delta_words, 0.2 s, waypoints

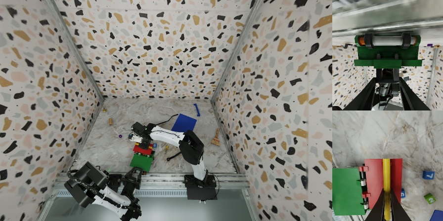R -129 789 337, -25 97 5, 24 1 97, 12. L -147 784 179, 22 30 93, -97 1 23, 47. Camera 872, 3 76 64, 100 -4 0

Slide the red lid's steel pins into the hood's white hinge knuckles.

R right 3 down 3 near 3 tipaway 0 close 12 L right 0 tipaway 0 close 45
